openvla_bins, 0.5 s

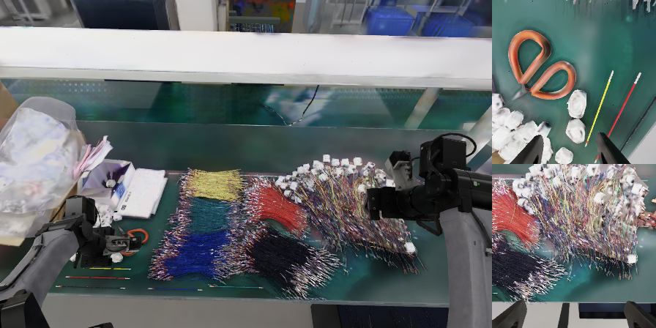R 336 103 615, 1 26 97, 100 3 -2, 92. L -409 261 766, -8 46 88, 14 88 -45, 52. Camera 820, 2 -68 -74

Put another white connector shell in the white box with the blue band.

128 128 128 128 128 128 255 127 128 128 128 127 128 147
